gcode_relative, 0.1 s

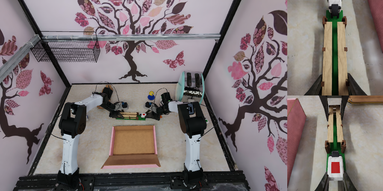R 402 -94 38, 7 83 -55, 100 -8 0, 23. L 415 75 28, -4 -64 -76, -100 7 0, 39. Camera -143 -54 879, 65 -2 -76, -3 -100 0

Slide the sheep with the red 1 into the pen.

T1 G91 G1 X-0.4 Y-0.5 Z-2.7 A-0.4 B0.3 C0.0 S10.2
T2 G91 G1 X0.0 Y0.0 Z0.0 A0.0 B0.0 C0.0 S20.0
